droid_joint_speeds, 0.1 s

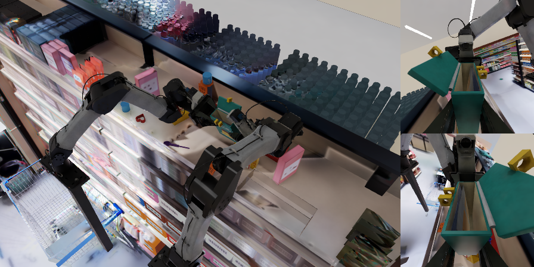R joints -4 109 94 -61 -64 -95, 406 -179 251, 17 89 -42, 95 -4 31, 36. L joints -31 136 90 70 64 -3, 405 -112 260, -11 -98 18, -94 4 -32, 36. Camera -190 -532 1023, 50 42 -75, 64 -77 0

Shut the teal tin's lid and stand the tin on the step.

[0.00, 0.00, 0.00, 0.00, 0.01, 0.00, 1.00, 0.00, 0.00, 0.00, 0.00, -0.01, 0.00, 0.41]
